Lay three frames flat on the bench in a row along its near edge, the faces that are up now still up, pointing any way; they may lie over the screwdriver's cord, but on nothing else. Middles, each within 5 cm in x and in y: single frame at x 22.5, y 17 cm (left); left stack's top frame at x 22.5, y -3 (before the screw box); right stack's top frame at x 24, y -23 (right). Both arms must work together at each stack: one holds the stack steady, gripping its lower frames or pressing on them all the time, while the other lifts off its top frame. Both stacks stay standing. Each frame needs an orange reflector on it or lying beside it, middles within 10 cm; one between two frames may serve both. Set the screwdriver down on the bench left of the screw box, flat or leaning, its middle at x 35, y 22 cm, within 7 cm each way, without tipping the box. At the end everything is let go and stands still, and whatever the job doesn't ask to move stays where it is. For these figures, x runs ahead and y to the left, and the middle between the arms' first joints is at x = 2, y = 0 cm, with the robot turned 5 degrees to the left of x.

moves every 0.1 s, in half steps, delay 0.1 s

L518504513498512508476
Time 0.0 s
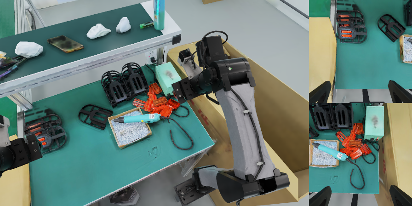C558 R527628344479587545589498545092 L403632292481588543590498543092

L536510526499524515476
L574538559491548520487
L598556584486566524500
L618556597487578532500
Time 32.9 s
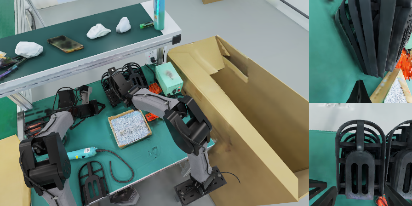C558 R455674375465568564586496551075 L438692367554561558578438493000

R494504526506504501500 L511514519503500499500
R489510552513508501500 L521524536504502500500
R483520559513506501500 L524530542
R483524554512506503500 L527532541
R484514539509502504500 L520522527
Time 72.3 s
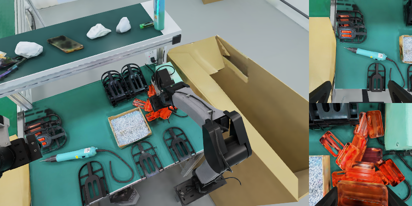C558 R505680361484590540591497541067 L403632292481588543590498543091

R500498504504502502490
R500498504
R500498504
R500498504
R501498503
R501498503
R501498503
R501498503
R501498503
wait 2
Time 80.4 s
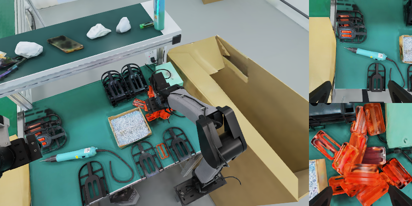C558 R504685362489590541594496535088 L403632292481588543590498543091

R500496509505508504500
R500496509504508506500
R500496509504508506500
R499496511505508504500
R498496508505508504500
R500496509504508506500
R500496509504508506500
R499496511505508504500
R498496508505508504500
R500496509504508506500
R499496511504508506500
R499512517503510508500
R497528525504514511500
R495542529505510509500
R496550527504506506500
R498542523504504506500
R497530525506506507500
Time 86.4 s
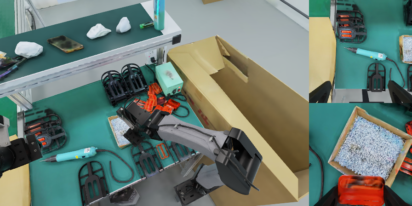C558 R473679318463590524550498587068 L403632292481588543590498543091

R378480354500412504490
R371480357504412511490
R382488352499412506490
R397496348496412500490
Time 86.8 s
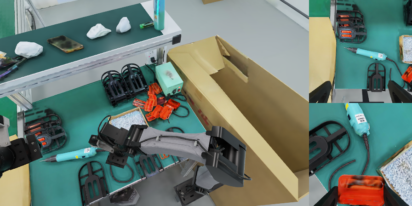C558 R454679295457590505508498600068 L403632292481588543590498543091

R408498357496408500490
R417502366496406500490
R440536403500436500490
R455566432504466502490
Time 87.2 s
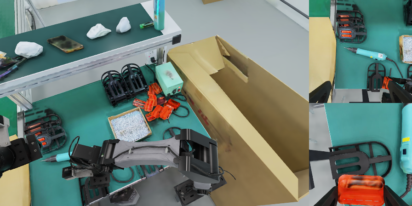C558 R438682275458590487467499595068 L403632292481588543590498543091

R477574460501484503490
R483568479500492504490
R488548492500496504490
R486532493502496505490
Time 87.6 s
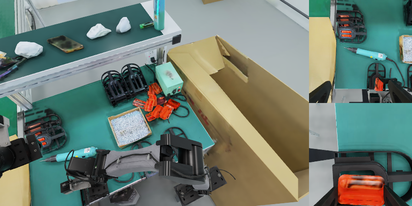C558 R437694271460590485463499593068 L403632292481588543590498543091

R487516494502496505490
R490510493
R496504494502492501521
R500500496503490499521
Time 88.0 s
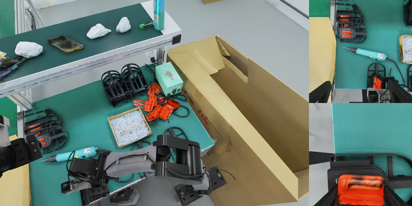C558 R435694271457589485463498593069 L403632292481588543590498543091

R503502495503490499519
R503502495501490498500
R503502493501492498500
R502502492501492498500
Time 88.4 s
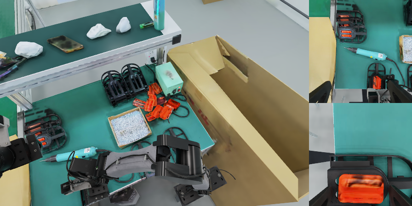C558 R435694271457589485461497592088 L403632292481588543590498543091

R502502490499494497500
R502502492499494497500
R502502492499494497500
R502502492499494497500
R502502492499494497500
R502502490499494497500
R502502492499494497500
R501500494
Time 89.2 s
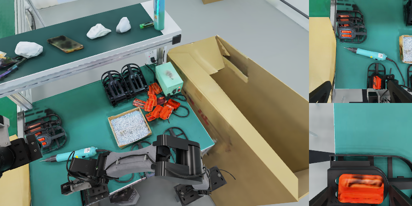C558 R435695271458589485460496592088 L403632292481588543590498543091

R503500495
R503500495
R501498494
R500462496500504500500
R499426497498512504500
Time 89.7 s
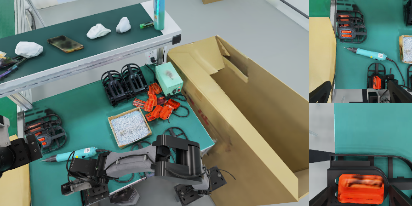C558 R436695271458590485459496591088 L403632292481588543590498543091

R506376505500520504500
R514332513501528507500
R561340549504544506500
R609376582503560499500
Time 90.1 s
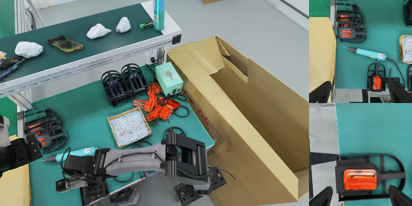C558 R435677272453588488468496595088 L403632292481588543590498543091

R650422604502568492500
R665452620501572487500
R660460615502568490500
R655454606503564495500
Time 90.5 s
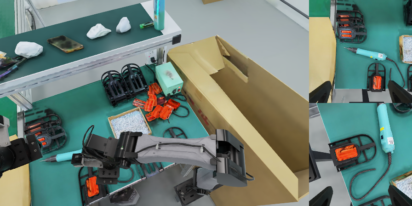C558 R457665289452588503500497600088 L403632292481588543590498543091

R645436599502558501500
R640422592500552504500
R640424588499554502500
R643426585498556499500
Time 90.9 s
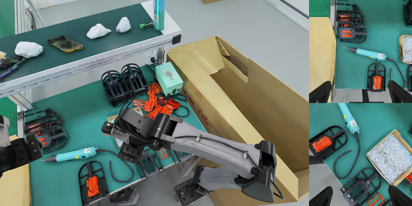C558 R478655308453586519531497595088 L403632292481588543590498543091

R640420579498558499500
R638414574499556502500
R631422573496554500500
R627430573492552498500
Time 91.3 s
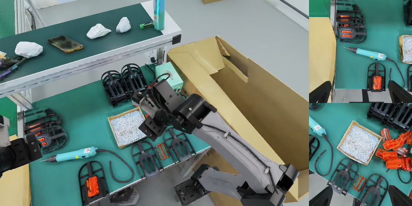C558 R500643325462586535563497577088 L403632292481588543590498543091

R616436568492548498500
R608440562490544498500
R590448544491536500500
R575450533495530502500
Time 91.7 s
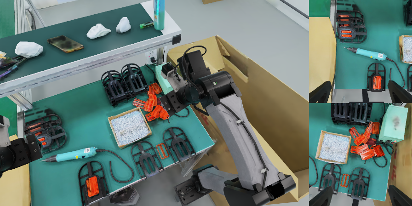C558 R520632341475587543584498554088 L403632292481588543590498543091

R549466512495518502500
R532476502496510503500
R515486496498504499500
R506492496501502498500
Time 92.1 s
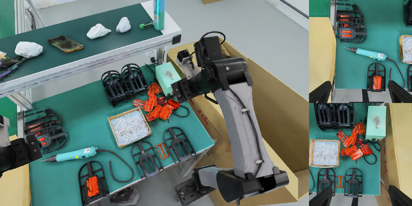C558 R527629344479587544589499546088 L403632292481588543590498543091

R503492495
R503490495
R504490495
R503490495
R503490495
R504490495
R504490495
R504490495
R504490495
R504490495
R504490495
R504492495
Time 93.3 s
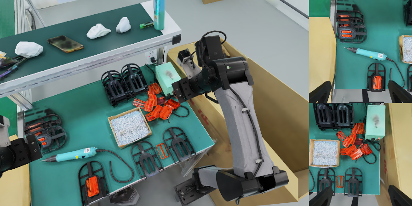C558 R527628344479587544589499546088 L403632292481588543590498543091

R504496495
R503498495
R502498496
R501498498
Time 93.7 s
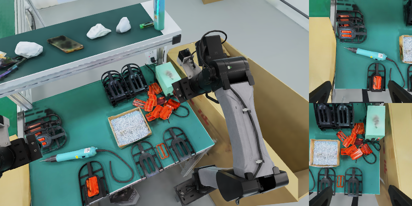C558 R527628344479587544589498546088 L403632292481588543590498543091

hold
hold
hold
R501496498
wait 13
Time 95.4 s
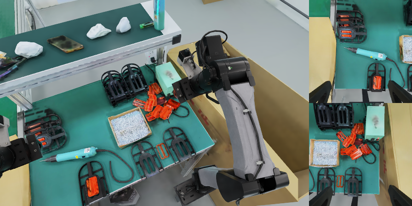C558 R527628344479587545589498546088 L403632292481588543590498543091

done
